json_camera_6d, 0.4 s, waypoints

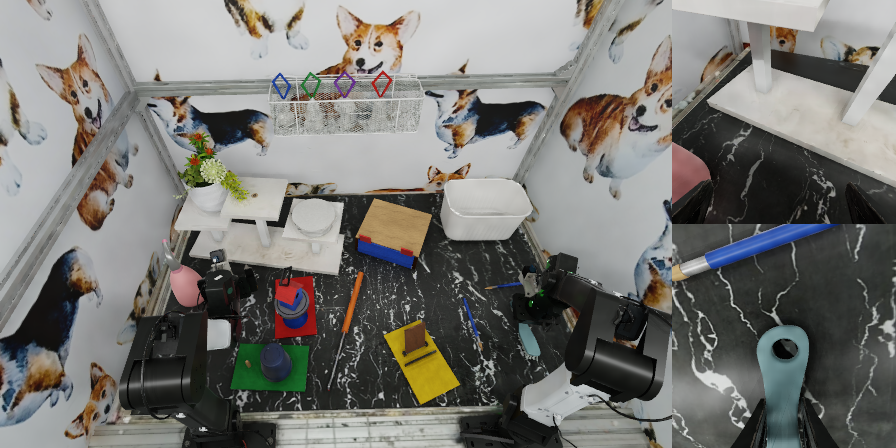R 494 248 916, 3 48 88, 99 11 -9, 24. L -292 134 939, -24 -41 88, 96 -23 15, 91. Camera 884, -1 -65 -76
{"right": {"position": [0.494, 0.248, 0.916], "rotation": [0.137, -0.871, 0.471, 0.990, 0.107, -0.091], "gripper": 0.024}, "left": {"position": [-0.292, 0.134, 0.939], "rotation": [-0.135, -0.883, -0.450, 0.962, -0.225, 0.152], "gripper": 0.091}}

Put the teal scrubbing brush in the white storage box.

{"right": {"position": [0.498, 0.230, 0.909], "rotation": [0.132, -0.896, 0.424, 0.990, 0.098, -0.101], "gripper": 0.000}, "left": {"position": [-0.292, 0.134, 0.939], "rotation": [-0.135, -0.883, -0.450, 0.962, -0.225, 0.152], "gripper": 0.091}}
